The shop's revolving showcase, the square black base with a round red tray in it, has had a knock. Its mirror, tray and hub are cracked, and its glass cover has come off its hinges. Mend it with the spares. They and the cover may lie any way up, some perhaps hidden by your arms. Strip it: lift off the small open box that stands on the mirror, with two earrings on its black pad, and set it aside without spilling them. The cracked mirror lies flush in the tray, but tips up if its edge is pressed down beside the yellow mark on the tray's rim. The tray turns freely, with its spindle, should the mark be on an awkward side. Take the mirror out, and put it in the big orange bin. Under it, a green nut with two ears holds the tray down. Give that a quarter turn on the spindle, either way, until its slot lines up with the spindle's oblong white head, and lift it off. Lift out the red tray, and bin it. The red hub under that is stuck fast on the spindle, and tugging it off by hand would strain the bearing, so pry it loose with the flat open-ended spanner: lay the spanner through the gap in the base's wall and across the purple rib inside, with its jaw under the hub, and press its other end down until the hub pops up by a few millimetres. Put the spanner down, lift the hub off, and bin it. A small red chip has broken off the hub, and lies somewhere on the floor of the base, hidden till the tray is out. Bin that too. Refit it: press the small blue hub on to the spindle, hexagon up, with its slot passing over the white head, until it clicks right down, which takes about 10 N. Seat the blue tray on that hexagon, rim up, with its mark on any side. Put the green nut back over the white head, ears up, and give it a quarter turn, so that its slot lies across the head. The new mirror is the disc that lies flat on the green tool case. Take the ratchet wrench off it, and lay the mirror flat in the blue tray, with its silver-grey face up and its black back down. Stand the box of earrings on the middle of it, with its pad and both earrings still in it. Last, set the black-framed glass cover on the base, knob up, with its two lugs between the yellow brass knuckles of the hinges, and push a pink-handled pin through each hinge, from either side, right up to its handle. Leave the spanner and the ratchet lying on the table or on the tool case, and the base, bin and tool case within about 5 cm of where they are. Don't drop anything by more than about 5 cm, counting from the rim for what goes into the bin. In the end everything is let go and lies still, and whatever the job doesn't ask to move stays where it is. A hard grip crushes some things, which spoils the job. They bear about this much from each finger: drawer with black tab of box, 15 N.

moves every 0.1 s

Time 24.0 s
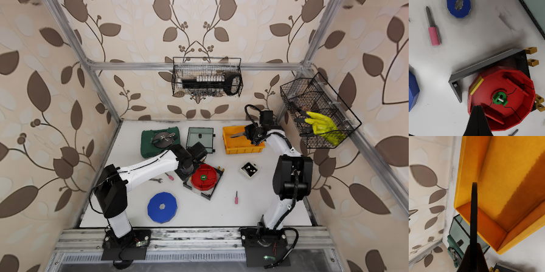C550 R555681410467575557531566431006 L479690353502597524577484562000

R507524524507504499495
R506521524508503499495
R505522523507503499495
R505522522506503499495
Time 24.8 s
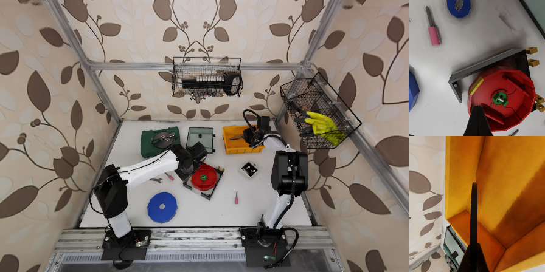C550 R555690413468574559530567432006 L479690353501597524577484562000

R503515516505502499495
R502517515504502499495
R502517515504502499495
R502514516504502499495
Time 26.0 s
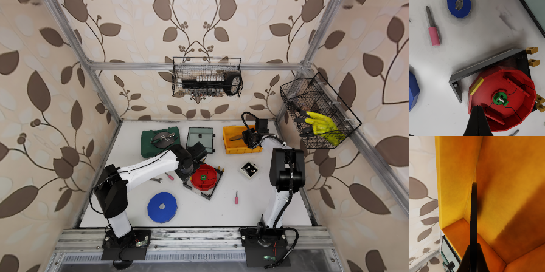C550 R556696417470572562530569434006 L479690353501597524577484562000

R500497504
R500499501
hold
hold
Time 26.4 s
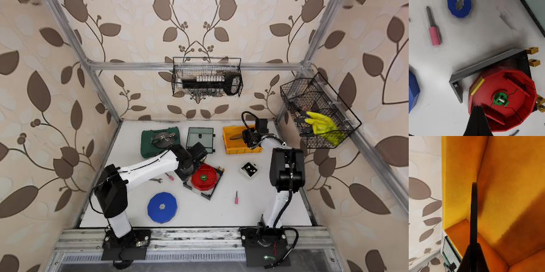C550 R556696418471571564530570435006 L479690353501597524577484562000

hold
hold
R500501499499499500519 L501498498503508501507
R500500499499499500519 L501497497506515503507
R500500499499499500515 L501495496509521504508
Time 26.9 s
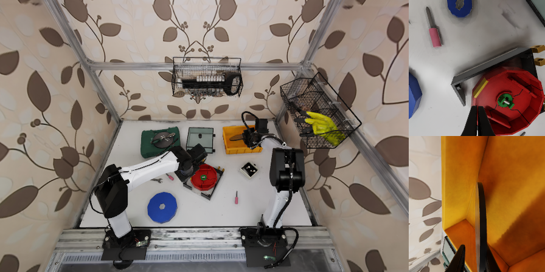C550 R556696418471571563530570435023 L478693352500597523580487558004

L504487497512525504505
R504490490 L505482499513526502507
R508479480 L505480501514525502505
R509475477 L504484502512521502500
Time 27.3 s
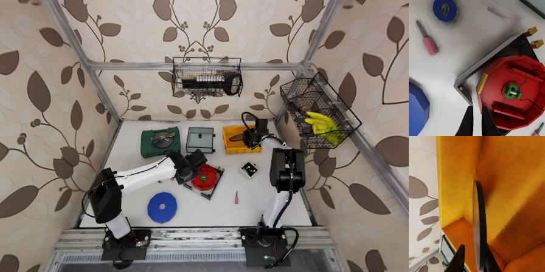C550 R555696417470573562530569434023 L479692350502596530591486539011

R508460479 L505485502512520503500
R508449484 L505486502512520503500
R506453487 L504486501511518502500
R493467482499494496505 L504485501512519503508
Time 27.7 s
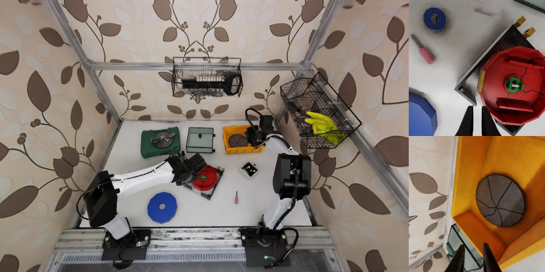C550 R557684412470572563531569435024 L479692349503593536597489520013

R481483473496488493505 L505484501513521503508
R481494473495489493500 L505484502512518502505
R474498470494486491505 L505485502512519503505
R472499467494484489505 L507484502513520503500
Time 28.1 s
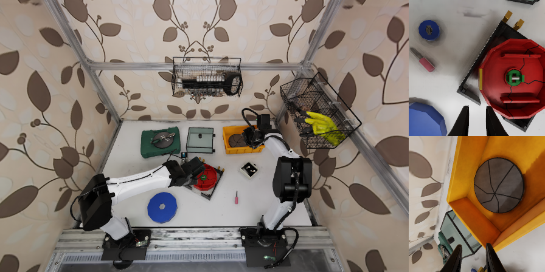C550 R552683407467576557540566436030 L479692348505591540600493504021

R478499470495487490500 L506485501512517503500
R477499468494486489505 L506485501513518503500
R477502466494485487505 L507484502514519503500
R481502469494487489500 L506485502512516503500
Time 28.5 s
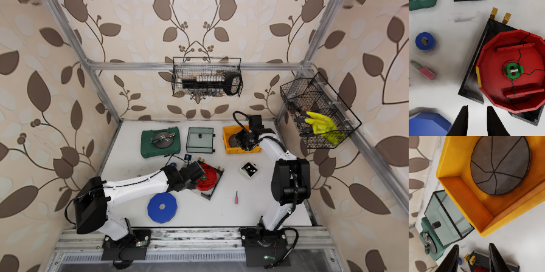C550 R541685399466582546558557442037 L479692346507588547599500484023

R478502467494486488505 L507484502513517503508
R478501465493485488505 L507484502514518504508
R483500470494488489500 L506485501513516503505
R481499468494486489500 L507485501514517503505
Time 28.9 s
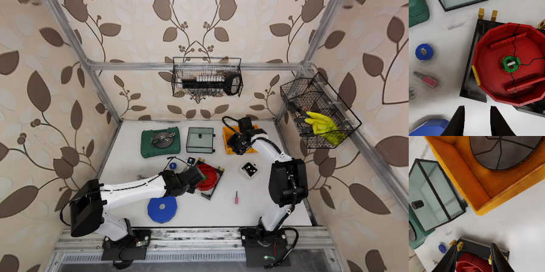C550 R532688390467588535572547448041 L479692345510585552595508469032

R480497469495485488500 L508484502515518504505
R484495474496488489500 L507485502513515503500
R480495472496486489500 L508484502514516503505
R480497471495485488500 L509484502515517504505
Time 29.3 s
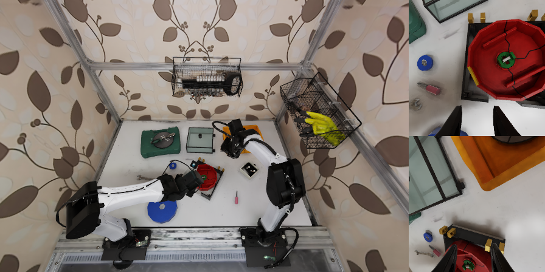C550 R525689383470591528581539457041 L479693344512582556589516458037

R485497474495488489500 L508484501514515503500
R482499472494487488500 L509484501515516504500
R482504471493486487500 L509484502516516504500
R486506474493488488500 L508484502514514503500
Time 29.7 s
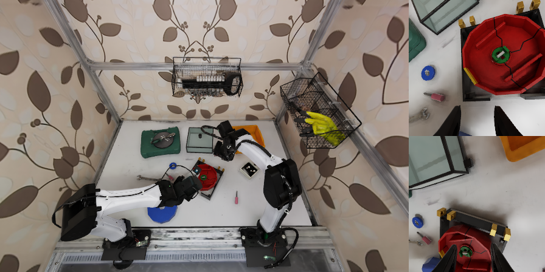C550 R515688375475595520591530471041 L479694343515577562578529445040

R484509471492487487500 L509484502515515503500
R483508470491486485500 L510483501516516504500
R487506475493488487500 L509484501514513503500
R484506472493487487500 L510484501515514503500
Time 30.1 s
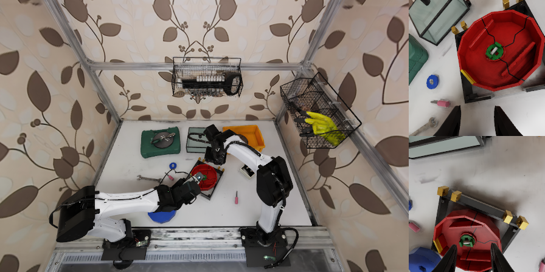C550 R506691368482598511597520485041 L480694341518573566567540437040

R486507469492486485500 L510484501516514504500
R489505474493488487500 L509484501514513503500
R486506472492486486500 L510484500515513503500
R487506469491486485500 L511483500517514504500
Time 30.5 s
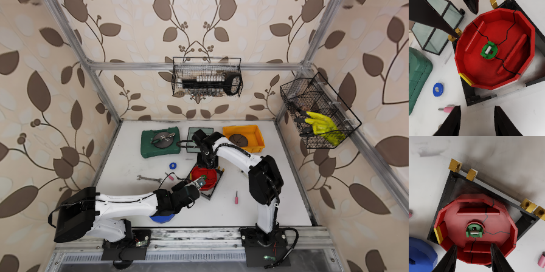C550 R498692361489599505599511499041 L480695340521568570554552434040

R491505474493488486500 L510484500515512503500
R499504480494492489500 L510484500516513504500
R511501488496497491500 L511484500518514505500
R514498495497500493500 L511486498520516507500
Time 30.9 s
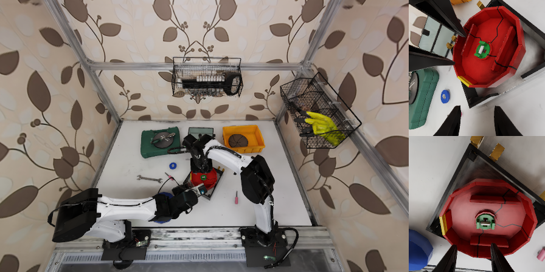C550 R493694355495600501600505508041 L480697339524562575538565434040

R513498497498501494500 L512486497521516508500
R512498497498501494500 L513485498521516508500
R512499497498501495500 L513486498521515508500
R510500497498501495500 L513489497522514509500
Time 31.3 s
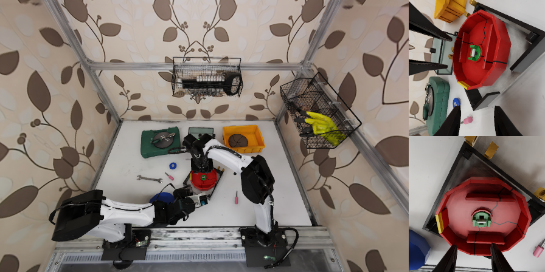C550 R495693355498600500600502508041 L481698337529553579517579441040

R507501498499501497500 L512491497522514510500
R504500499 L512492496522513510500
R502500500 L513490497522513509500
L514490496522512509500
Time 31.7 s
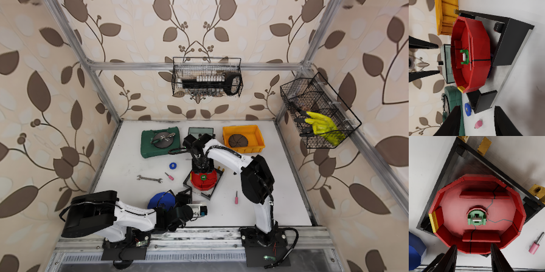C550 R496693354500600499600500508041 L482702335532545583493589455040

L513491496522511509500
L513493499517508504500
L513494503512504499500
L513492506507501494500
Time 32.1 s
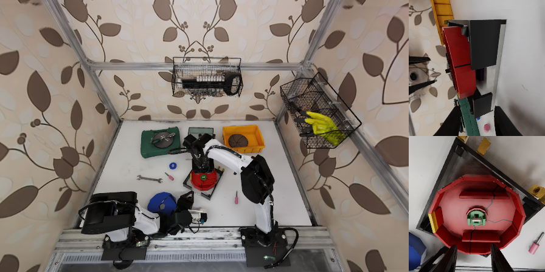C550 R496693354500600499600500508041 L482706334534539586478592467040

L512491506505500492500
L510490505504500491500
L510492505503500492500
L509493506502500492500
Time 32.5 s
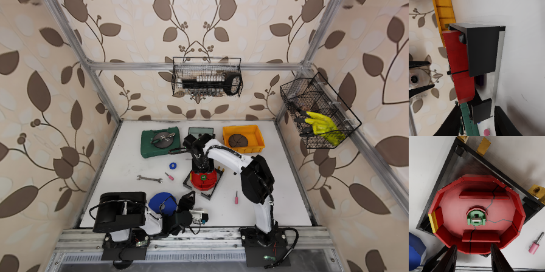C550 R496693354500600499600500508041 L484707334536536586479593470040

L508495507502500493500
L509496506502500493500
L510494504501501494500
L510491502501502493500
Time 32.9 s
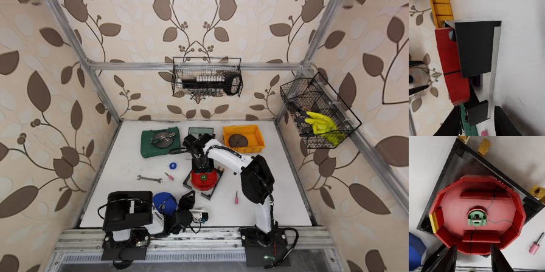C550 R496693355500600500600500508041 L484709336534536587479593470040

L510488502501502493500
L510488502501501493500
L509489501501501494500
L509490501501501494500
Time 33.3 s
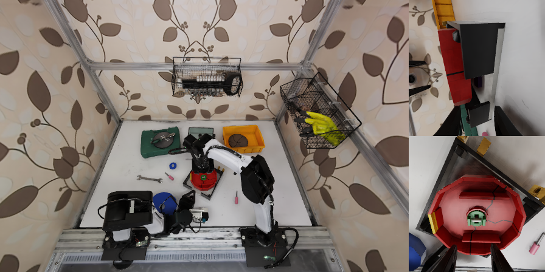C550 R496694355500600500600500507041 L484709336535535587480594471040

L508490501501501494500
L507492501501501495500
L506494501500501497500
L504496501
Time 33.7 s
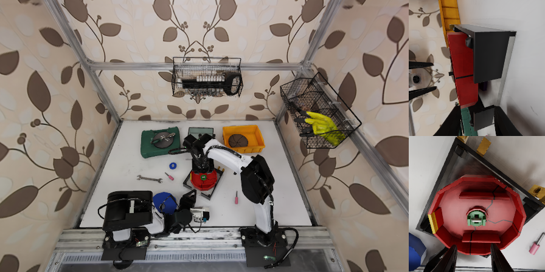C550 R496694355500600500600500507041 L486707336537533587484594471040

L502498500
hold
hold
hold
hold
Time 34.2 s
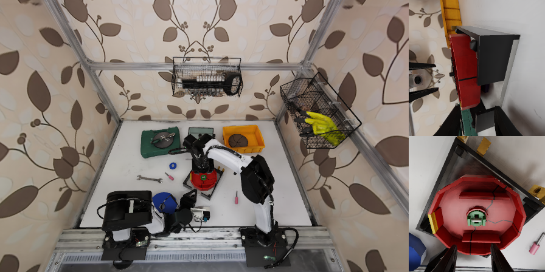C550 R496694355500600500600500507041 L487706336538532587485595471040

hold
hold
hold
hold
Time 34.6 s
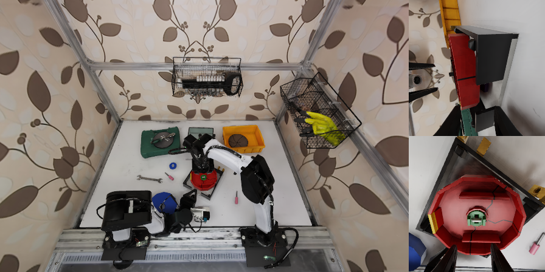C550 R496694355500600500600500507041 L487706336538533587484594471040

hold
hold
R497510504501500501500 L502500505500499499500
R495518507503500503500 L504500509501499498500
R494523509504500503500 L506500511
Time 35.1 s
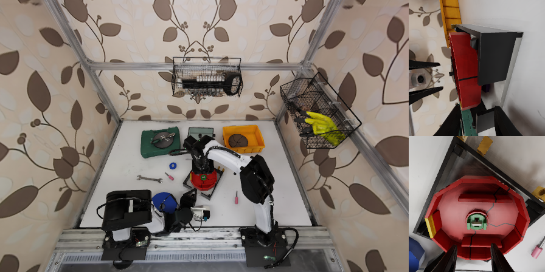C550 R496697354500600500600500507041 L487706338537532587485595471040

R494517509504500503500 L506501509
R495512508503500503500 L507502509
R498511505501500501500 L507503510
R501512501 L507503511
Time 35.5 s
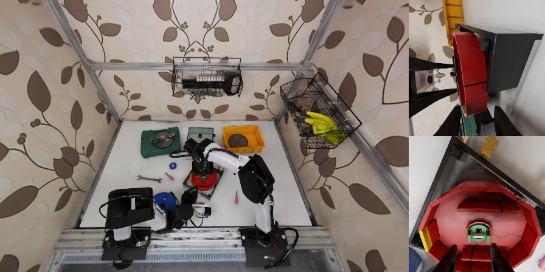C550 R495701355498600502600502507041 L488705340537532587486595472040

R501510500 L507504509
R502511499499500499500 L506504506
R501510500499500499500 L505504505
R501510500499500498500 L504504505
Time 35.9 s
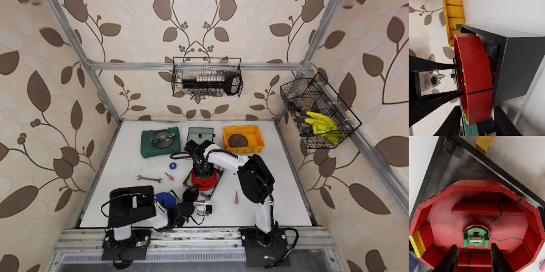C550 R496703355499600501600501507041 L489705343537531587486595472040

R502511499 L504505505
R502510499 L503505503
R502509500 L503505502
R500506501 L502504501
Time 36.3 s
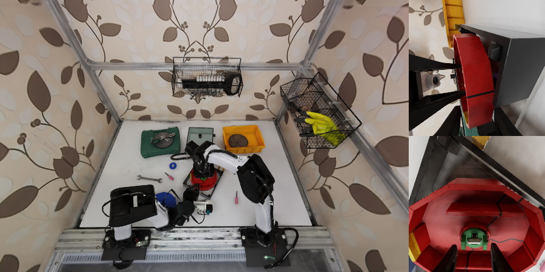C550 R497704354499600500600501507041 L490705343538532587486595472040

R500506502 L502504501
R500506501 L502504502500500500494
R500506501 L501503501500500500494
R500506501 L501501501500500500488
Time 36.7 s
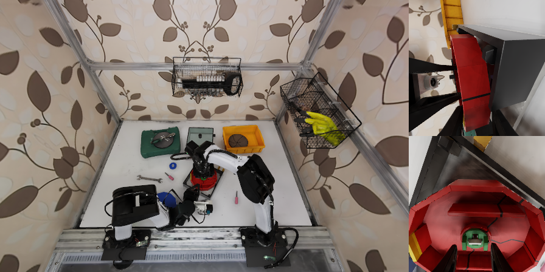C550 R497704354499600501600501507041 L490706344538532587486595471032

R501505501 L500500500500500499488
R501505501 L500500500500500500488
R501503501 L500500500500500500488
L500500500500500500494
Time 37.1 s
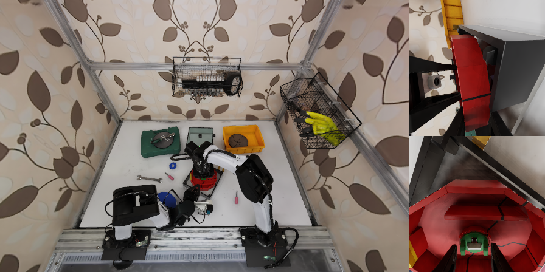C550 R497706354500600500600500507041 L490706344538532587486595472027

L500500500500500500494
L500500500500500500494
L500500500500500500504
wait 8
R499499500499500500494
R499499500499500500494
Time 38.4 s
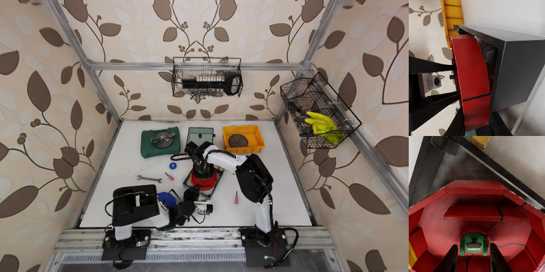C550 R497706355500600500600500507038 L490706344538532587486595472027

R500499500499500500488
R501499499499500500488
R501499498499499500488
R499499498499499501488
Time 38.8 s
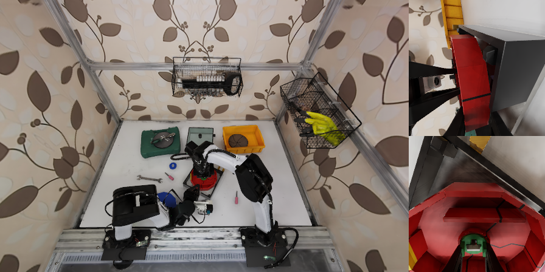C550 R497706355501600500600499507028 L490706344538532587486595472027

R499500498499499501494
R499500498499499501494
R499499498500484500494
R500500499500468500504
